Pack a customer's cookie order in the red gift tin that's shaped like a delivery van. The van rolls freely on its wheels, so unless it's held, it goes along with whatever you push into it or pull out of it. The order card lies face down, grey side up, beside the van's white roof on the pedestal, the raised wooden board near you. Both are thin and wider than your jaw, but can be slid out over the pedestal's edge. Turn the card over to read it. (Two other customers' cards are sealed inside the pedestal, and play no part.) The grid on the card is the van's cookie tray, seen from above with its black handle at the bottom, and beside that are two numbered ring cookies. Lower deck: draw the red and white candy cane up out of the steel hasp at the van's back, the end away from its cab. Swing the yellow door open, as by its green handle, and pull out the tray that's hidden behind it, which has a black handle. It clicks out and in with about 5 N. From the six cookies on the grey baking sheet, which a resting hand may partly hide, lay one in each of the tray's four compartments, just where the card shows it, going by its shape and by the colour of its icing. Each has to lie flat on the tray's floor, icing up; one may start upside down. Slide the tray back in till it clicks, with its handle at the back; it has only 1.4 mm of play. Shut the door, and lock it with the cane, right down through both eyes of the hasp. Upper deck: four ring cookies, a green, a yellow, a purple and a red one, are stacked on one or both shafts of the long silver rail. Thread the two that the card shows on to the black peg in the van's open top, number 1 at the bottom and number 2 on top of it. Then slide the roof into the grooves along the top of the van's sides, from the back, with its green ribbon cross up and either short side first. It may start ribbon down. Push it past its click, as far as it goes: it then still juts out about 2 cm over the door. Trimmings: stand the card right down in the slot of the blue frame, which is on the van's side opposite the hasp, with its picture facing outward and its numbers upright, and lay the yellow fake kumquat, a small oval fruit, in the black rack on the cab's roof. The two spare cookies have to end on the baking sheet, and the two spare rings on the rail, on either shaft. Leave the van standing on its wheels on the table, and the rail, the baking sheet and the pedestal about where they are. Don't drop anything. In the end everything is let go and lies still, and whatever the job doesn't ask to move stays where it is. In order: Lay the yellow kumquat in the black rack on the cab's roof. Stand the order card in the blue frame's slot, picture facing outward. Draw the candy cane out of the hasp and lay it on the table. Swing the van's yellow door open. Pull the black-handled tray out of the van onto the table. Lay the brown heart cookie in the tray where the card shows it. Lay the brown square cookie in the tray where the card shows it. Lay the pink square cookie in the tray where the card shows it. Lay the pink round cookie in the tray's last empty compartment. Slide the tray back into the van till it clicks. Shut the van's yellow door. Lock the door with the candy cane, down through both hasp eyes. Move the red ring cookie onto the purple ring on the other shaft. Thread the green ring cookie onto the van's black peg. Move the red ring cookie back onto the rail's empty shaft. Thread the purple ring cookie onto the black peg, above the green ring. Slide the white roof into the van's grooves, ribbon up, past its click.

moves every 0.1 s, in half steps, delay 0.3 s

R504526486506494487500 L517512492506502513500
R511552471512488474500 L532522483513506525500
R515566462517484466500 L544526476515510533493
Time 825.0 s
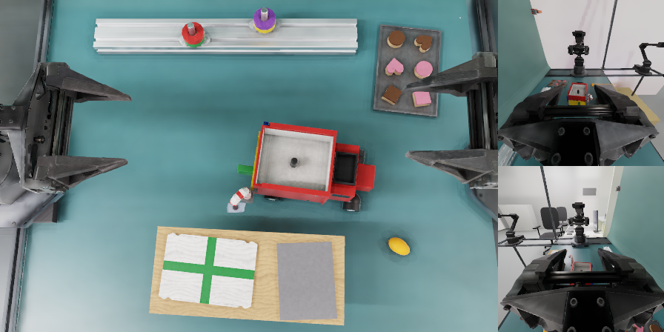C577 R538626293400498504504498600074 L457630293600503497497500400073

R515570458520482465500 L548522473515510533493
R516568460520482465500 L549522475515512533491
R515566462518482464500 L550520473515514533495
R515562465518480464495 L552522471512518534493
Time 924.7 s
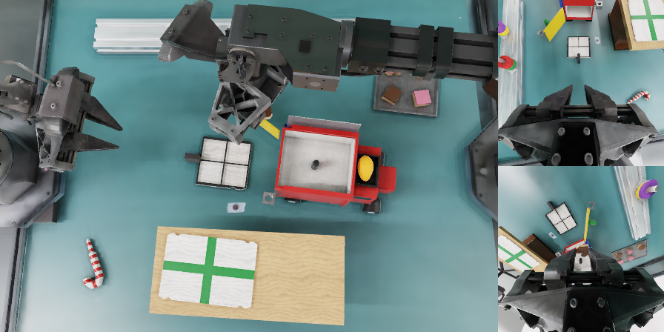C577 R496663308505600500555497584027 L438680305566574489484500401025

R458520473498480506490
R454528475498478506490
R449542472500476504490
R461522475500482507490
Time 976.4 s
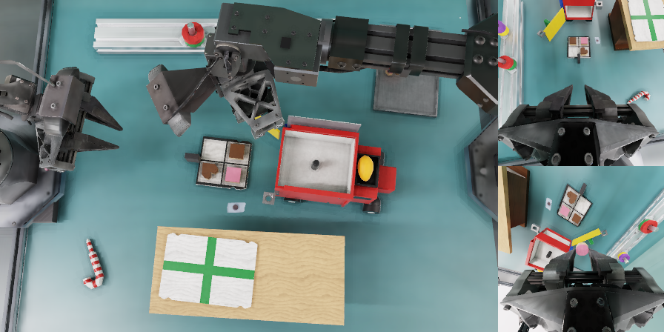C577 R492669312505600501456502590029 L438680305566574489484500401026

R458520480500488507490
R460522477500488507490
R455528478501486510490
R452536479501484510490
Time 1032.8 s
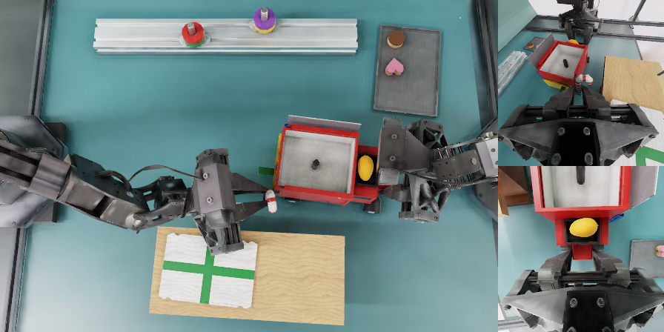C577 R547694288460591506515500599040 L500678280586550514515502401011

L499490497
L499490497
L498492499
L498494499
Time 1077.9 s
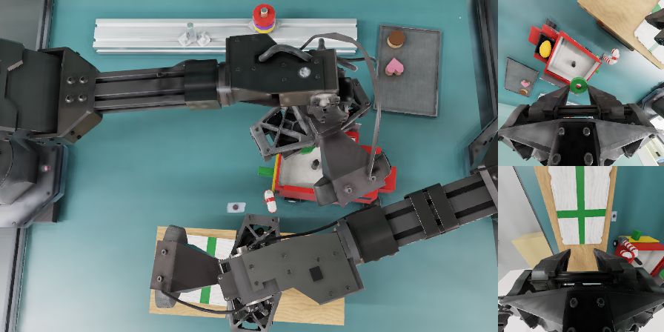C577 R495673249500600501512499599054 L514665297497600499409497459040

L517512480500508496490
L516508482500506496490
L515504484500506496490
L515504484500506496490
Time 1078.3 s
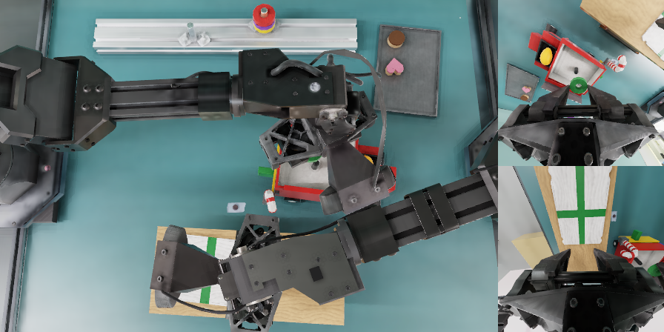C577 R495673249500600501512499599054 L516670296497600499408497461040

L514504483500506496490
L515502484500504496490
L511496486
L509492487
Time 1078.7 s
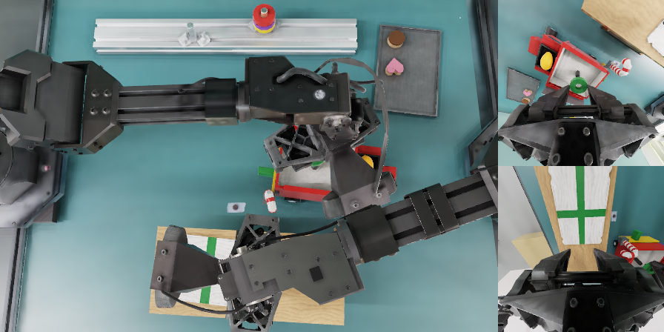C577 R495673249500600501512499599054 L518672296497600499407497462040

L505488489
L505488489
L505488489
L505488489
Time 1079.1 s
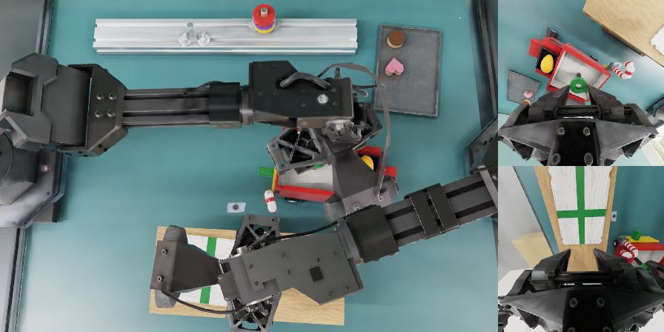C577 R495673249500600501512499599054 L519674295498600499407498463040

L505490489
L504492493
L502494497
L500496500
L502496501
L499496502
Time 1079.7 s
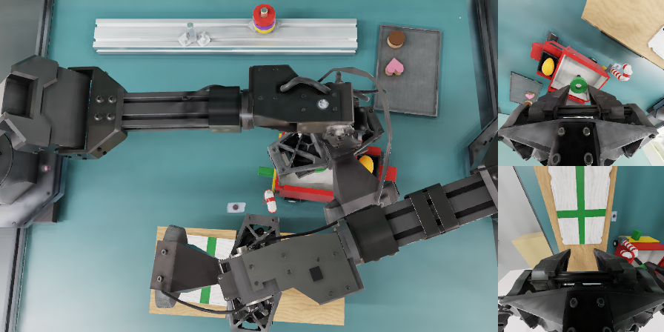C577 R495673249500600501512499599054 L519673293499600499407499464040

L499496502
hold
L500496500
L499496502
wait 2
L500504500
L500510500
L500514500
L498518499
L497512501
L497506501
hold
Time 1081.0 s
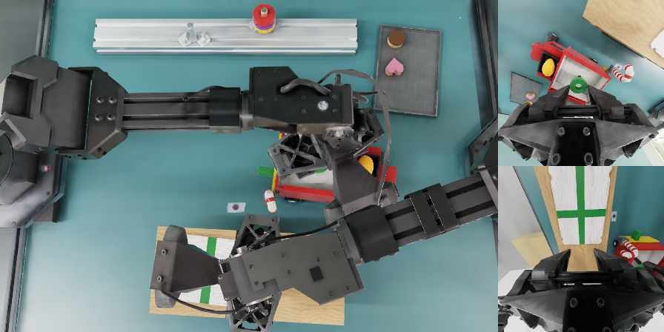C577 R495673249500600501512499599054 L519674293499600499407499464040

hold
L500496500
L499496502
L500496500
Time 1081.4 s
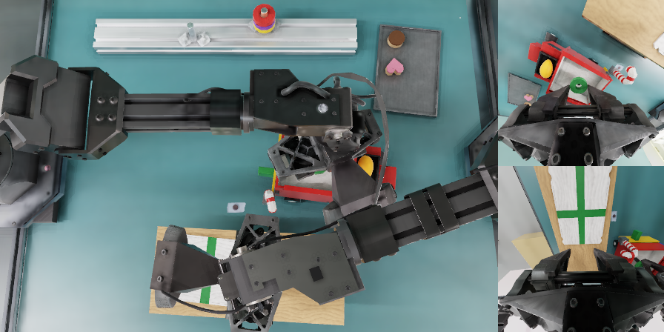C577 R495673249500600501512499599054 L519676293499600499407499464040

hold
hold
hold
hold
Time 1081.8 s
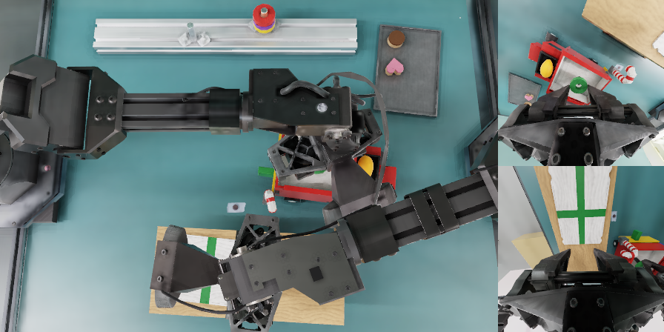C577 R495673249500600501512499599054 L519675293499600499407499464040

L502504501
L500510500
L501514498
L500520500
L500518500
L498522499
L499518497
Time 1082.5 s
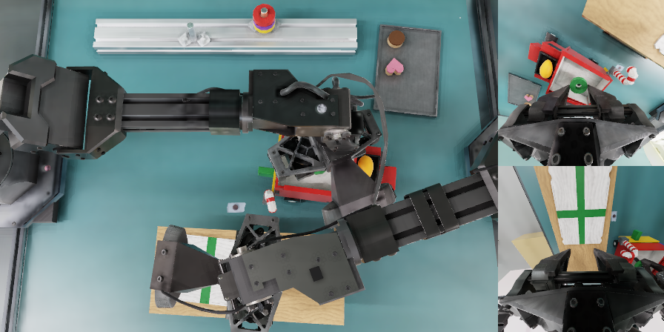C577 R495673249500600501512499599054 L519677293499600499407499464040

L500516500
L498520499
L498518499
L500512500
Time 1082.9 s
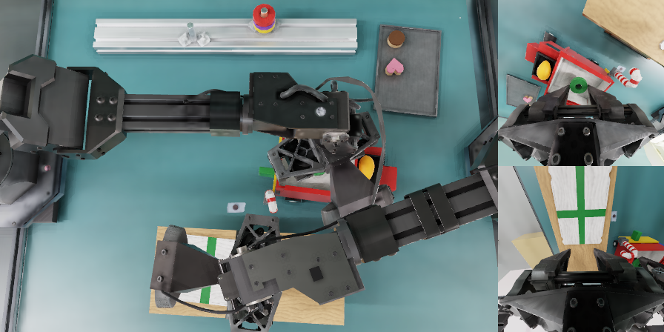C577 R495673249500600501512499599054 L519679293500600499407500464040

L500508500
L498508499
L500508500
L498508499
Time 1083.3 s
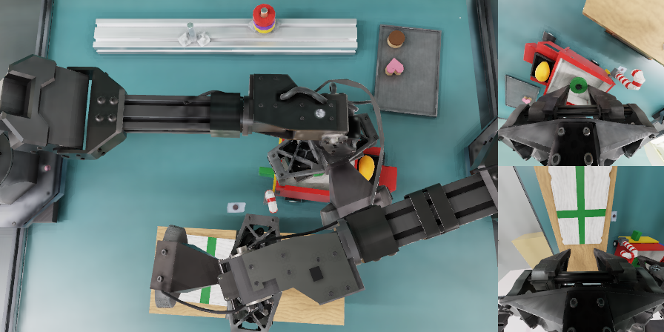C577 R495673249500600501512499599054 L519680293500600499407500464040

L498508499
L500508500
L500508500
L500508500
L498508499
L498508499
L500506500
L498508499
L500504500
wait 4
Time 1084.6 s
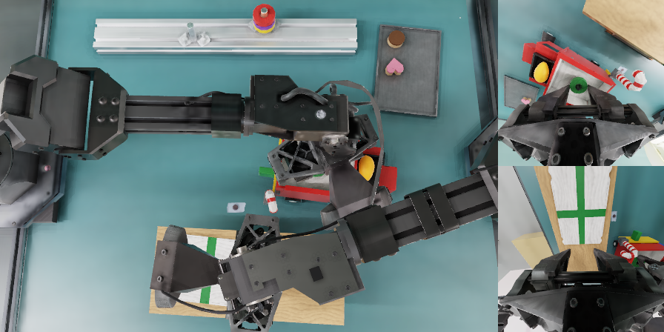C577 R495673249500600501512499599054 L519681293499600499407499464040

L500498500500500500514
L500498500500500500508
L500498500500500500505
hold
hold
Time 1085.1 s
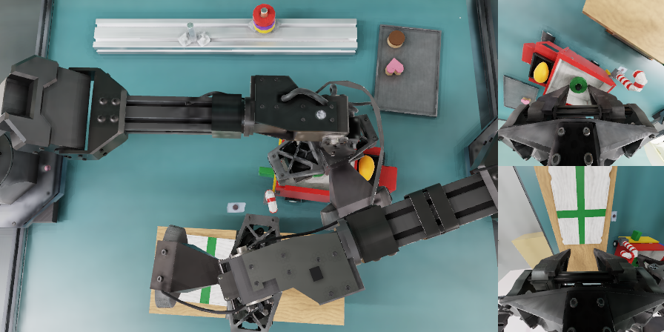C577 R495673249500600501512499599054 L519681293499600499407499464049

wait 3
L500476500
L502452501
L501434503
L499424509500498500500
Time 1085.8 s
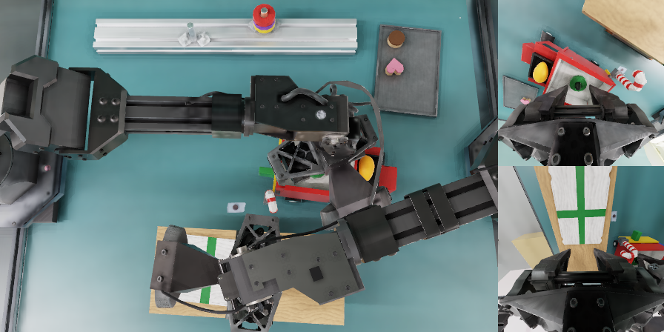C577 R495673249500600501512499599054 L519681293499600499407499464048

L489420540500486500500
L478420571500474500500
L475432591500470500500
L476432601502472497500
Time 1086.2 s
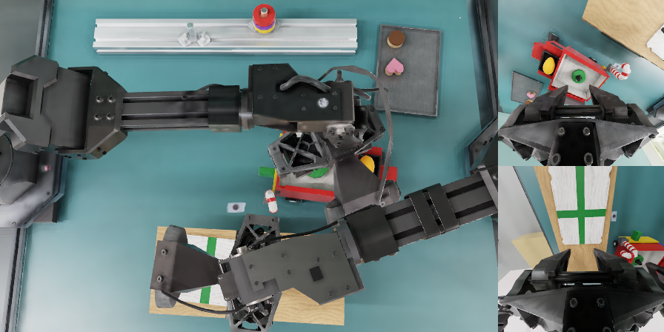C577 R495673249500600501512499599054 L519669294498600499407498463048

L478436595500474496500
L477448588500478496500
L476460587500480496500
L474468590502480497500
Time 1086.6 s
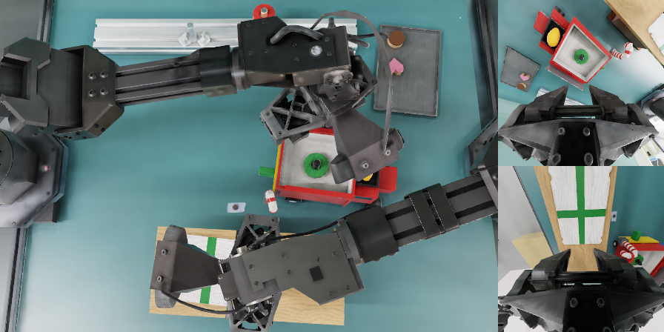C577 R495673249500600501512499599054 L515663308496600499414496448048

L479476563501486498500
L478480564501486498504
L476482568501486498500
L472482582501482498500
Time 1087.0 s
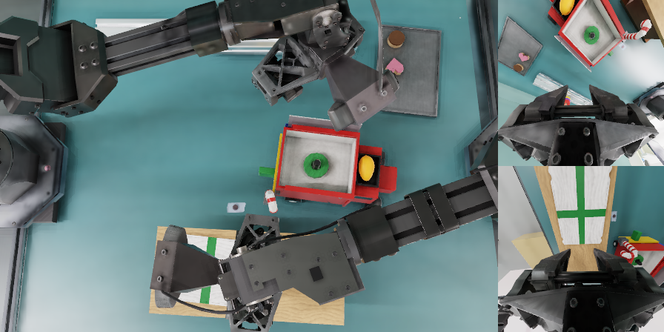C577 R495673249500600501512499599054 L511660322496600499420496440048

L477482566502486497500
L476484568500486496500
L474486571500484496500
L472486582500484496500
